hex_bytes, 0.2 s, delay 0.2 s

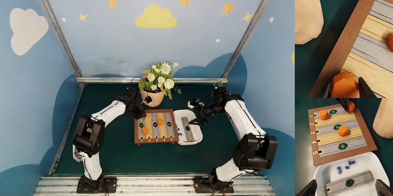R 263 683 439, -69 71 14, 20 1 98, 91. L -14 779 519, 50 82 28, 50 -1 -87, 40. Camera 890, 1 77 64, 100 -2 0

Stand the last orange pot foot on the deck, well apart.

8008008008008008000007EB805813800800800FFF
